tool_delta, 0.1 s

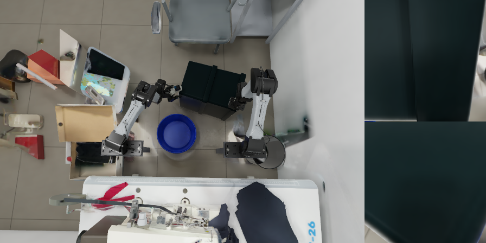R -24 1336 425, 80 56 22, 28 -1 -96, 55. L 352 1268 306, 1 100 -1, 95 -2 -32, 0. Camera 1705, 0 99 16, 100 0 0

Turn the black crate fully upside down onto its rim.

R500500500500500500495 L494501511499498500500
